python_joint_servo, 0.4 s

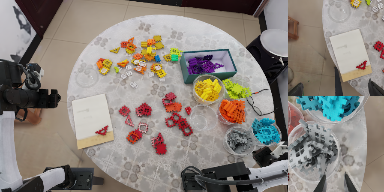R joints -80 67 50 -61 -22 -24, 101 -511 138, 41 -13 -90, -75 -61 -25, 23. L joints 11 77 98 -85 7 10, 272 346 314, 45 -2 -89, -1 -100 2, 92. Camera -17 -10 927, 44 -2 -90, 1 -100 2
right.servo_j([-1.398, 1.166, 0.876, -1.071, -0.391, -0.416])
right.gripper.move(0.023)
left.servo_j([0.200, 1.347, 1.705, -1.481, 0.120, 0.182])
left.gripper.move(0.092)

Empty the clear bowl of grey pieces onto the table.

right.servo_j([-1.417, 1.179, 0.852, -1.036, -0.409, -0.393])
right.gripper.move(0.022)
